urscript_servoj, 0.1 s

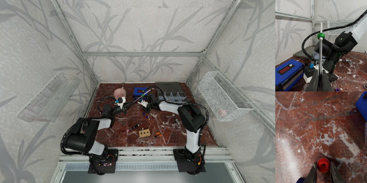R joints 34 117 72 -10 -19 -24, 372 11 25, 26 56 -78, 90 -44 -2, 20. L joints -12 90 25 76 54 -8, 317 99 216, 40 -91 11, -92 -40 0, 6. Camera -45 55 798, 63 1 -77, 0 -100 -1
servoj([0.5924, 2.0492, 1.2494, -0.1817, -0.3246, -0.4136]) # right
rq_move(199) # right
servoj([-0.2037, 1.5753, 0.4409, 1.3233, 0.9465, -0.1373]) # left
rq_move(240) # left

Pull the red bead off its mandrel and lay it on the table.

servoj([0.5964, 2.0734, 1.2140, -0.1133, -0.2977, -0.4101]) # right
rq_move(255) # right
rq_move(255) # left
